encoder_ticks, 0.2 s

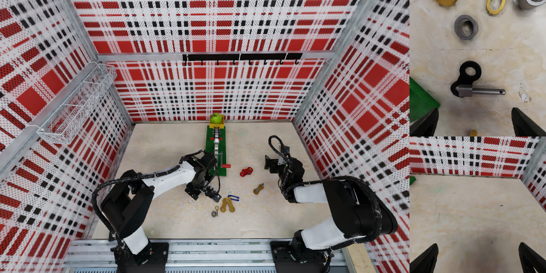R joints 1 93 21 52 6 -3, 394 -314 99, 94 -8 -34, -6 -100 7, 93. L joints -42 101 66 -46 0 88, 251 75 56, 10 -9 -99, -76 64 -13, 85. Camera -50 52 806, 64 0 -77, -1 -100 -1
2064,3111,2288,2642,2116,2017,93,1566,3201,2797,1522,2044,3045,85

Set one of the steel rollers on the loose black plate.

2064,3111,2288,2642,2116,2017,93,1567,3206,2794,1514,2040,3055,84
